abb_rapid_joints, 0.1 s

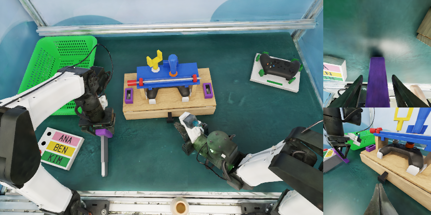R joints 49 101 18 68 4 1, 263 -15 80, 68 69 -26, 71 -70 0, 0. L joints -11 103 69 -70 4 -16, 251 245 56, -24 -2 -97, 10 -100 0, 60. Camera 2 6 708, 47 5 -88, 2 -100 -5
T_ROB_R: MoveAbsJ [49.5,100.9,17.6,68.0,3.8,1.4], vmax, fine, tool0;
T_ROB_R: g_MoveTo 0.0;
T_ROB_L: MoveAbsJ [-11.3,102.9,68.7,-69.6,3.9,-15.9], vmax, fine, tool0;
T_ROB_L: g_MoveTo 60.3;

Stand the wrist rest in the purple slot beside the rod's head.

T_ROB_R: MoveAbsJ [49.7,100.7,17.4,68.0,3.7,1.7], vmax, fine, tool0;
T_ROB_L: g_MoveTo 59.9;
